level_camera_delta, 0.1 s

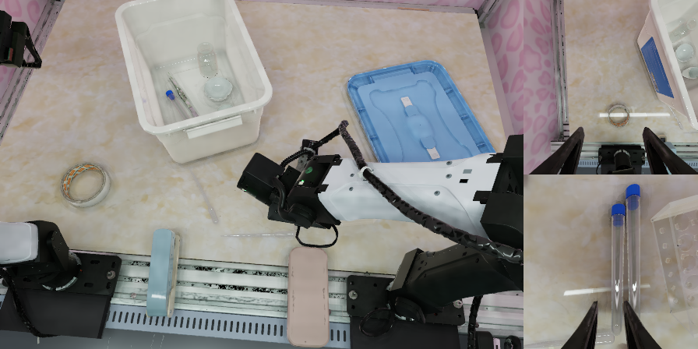R 69 669 252, 3 94 35, 99 2 -16, 31. L -378 432 397, 3 94 34, 100 -1 -8, 70. Camera 700, 0 90 43, 100 0 0

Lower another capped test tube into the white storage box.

R499514501499500500501 L500500500500500500501
